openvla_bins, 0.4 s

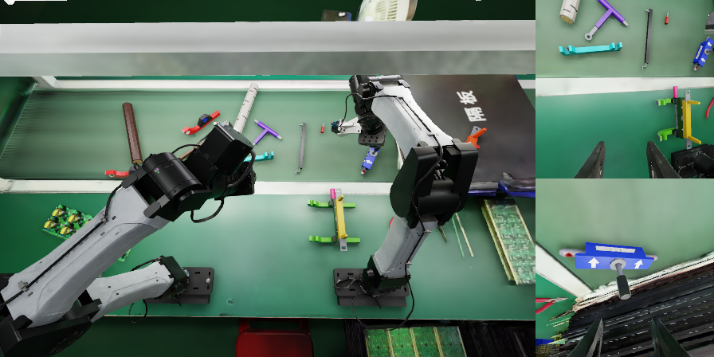R 329 -121 743, 48 27 83, 24 -96 17, 46. L -53 -2 568, 30 -6 95, 95 -8 -31, 39. Camera 773, -2 -38 -92

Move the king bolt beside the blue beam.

131 127 133 98 143 91 123 128 128 128 128 128 128 106
